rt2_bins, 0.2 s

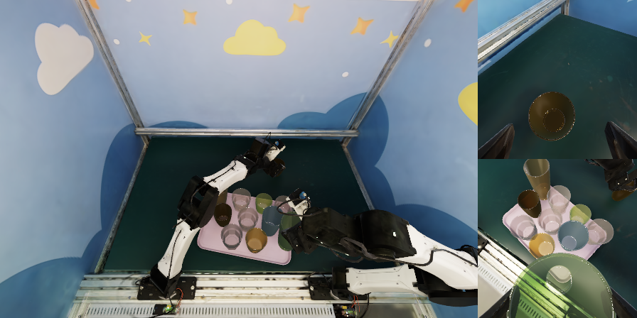R 117 -108 296, 49 36 -80, 57 -82 -3, 82. L 488 -120 133, 47 -69 -55, -83 -56 -2, 94. Camera -115 65 879, 64 -1 -77, 0 -100 2

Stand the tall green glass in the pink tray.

0 128 128 99 128 128 129 72 140 121 118 125 126 125 13
